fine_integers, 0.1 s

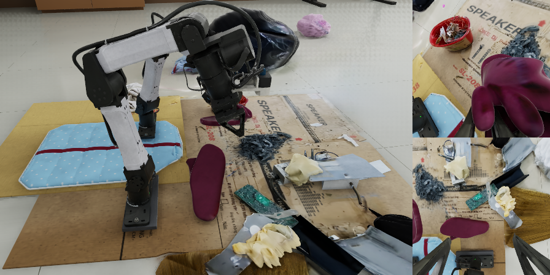R 273 -268 314, 42 1 -91, -2 -100 -3, 92. L 295 70 178, 32 55 -77, 64 -72 -26, 18. Camera 132 -910 687, 9 84 -54, 99 -10 0
27342,-26759,31441,-30469,423,-6790,9180,29476,7046,17814,-24624,-8117,-6924,1779

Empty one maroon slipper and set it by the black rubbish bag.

27338,-26753,31450,-30467,422,-6794,9180,30351,3423,15444,-24393,-7719,-6256,0
